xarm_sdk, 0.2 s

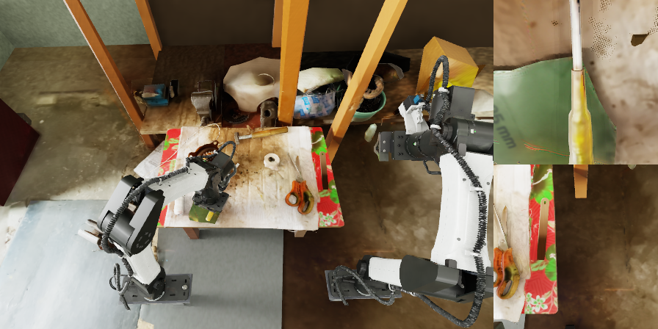R 277 -355 322, 50 0 -87, -2 -100 -1, 94. L 247 145 29, -2 2 -100, -43 -90 -1, 15. Camera -114 24 916, 51 0 -86, -2 -100 -2
right.set_servo_cartesian([276.9, -355.5, 322.0, -179.5, -29.9, -1.4])
right.set_gripper_position(850)
left.set_servo_cartesian([247.1, 145.4, 29.2, -179.5, 1.6, -25.3])
left.set_gripper_position(137)

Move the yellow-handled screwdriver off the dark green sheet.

right.set_servo_cartesian([276.8, -355.5, 322.1, -179.5, -29.9, -1.4])
left.set_servo_cartesian([248.2, 144.7, 56.8, -179.7, 0.3, -25.3])
left.set_gripper_position(86)
